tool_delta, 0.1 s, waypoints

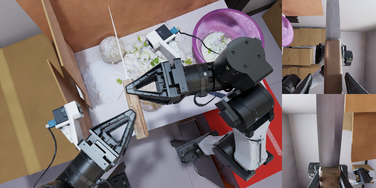R -15 390 85, -98 0 -18, 1 100 -2, 30. L -20 395 32, 65 4 76, 0 -100 5, 59. Camera 999, 0 98 20, 100 0 0

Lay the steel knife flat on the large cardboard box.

R501500500500501500470 L501507511497501502499
